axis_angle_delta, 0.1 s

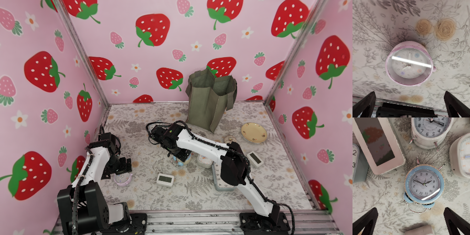R 302 67 108, 32 -11 -94, -58 -80 -10, 95. L 192 347 91, -1 -1 -100, 26 -97 1, 95. Camera -135 56 886, 65 2 -76, 0 -100 -2

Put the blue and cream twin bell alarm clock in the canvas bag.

right position: -1.0 -1.3 -1.0; rotation: -0.92 0.14 -0.36 7.0; gripper: 9.5
left rotation: -0.02 0.04 -1.00 0.1; gripper: 9.5
